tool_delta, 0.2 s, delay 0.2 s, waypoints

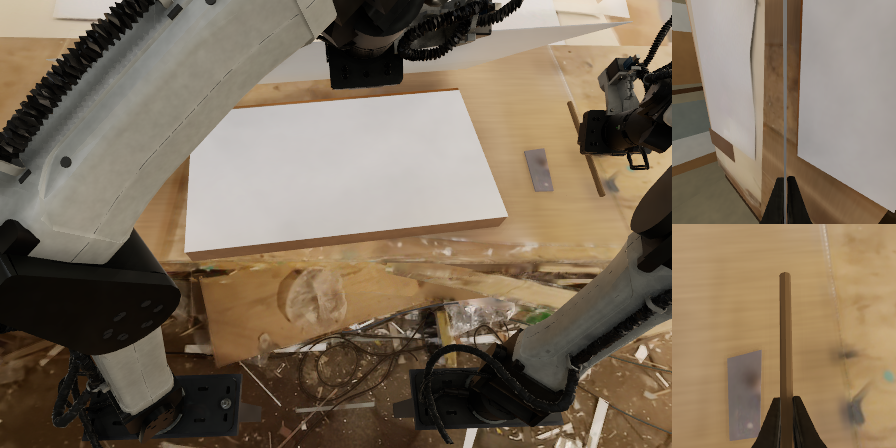R 456 531 446, 7 84 54, 100 -4 -6, 9. L 27 279 363, -1 73 68, 9 68 -73, 3. Camera 617, 2 89 46, 100 -2 0

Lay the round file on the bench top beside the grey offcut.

R488518553507502499491 L501499499501500499497
